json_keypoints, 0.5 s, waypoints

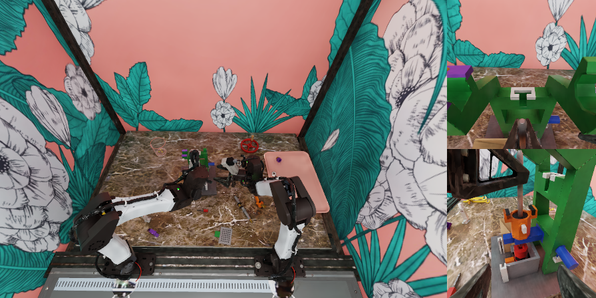R 359 -42 135, 19 97 -16, 98 -20 -1, 69. L 371 53 206, 96 7 -26, 7 -100 0, 8. Camera -122 -60 910, 63 -1 -78, 1 -100 2
{"right": {"points": [335.8, -158.3, 154.6, 315.6, -33.4, 135.9, 402.5, -50.8, 135.1]}, "left": {"points": [255.3, 44.5, 236.4, 372.0, 38.7, 205.7, 370.1, 66.4, 205.6]}}

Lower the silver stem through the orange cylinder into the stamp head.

{"right": {"points": [335.8, -158.3, 154.4, 315.4, -33.4, 135.7, 402.4, -50.8, 134.9]}, "left": {"points": [255.6, 44.3, 223.4, 372.0, 42.5, 192.5, 370.6, 62.4, 192.5]}}
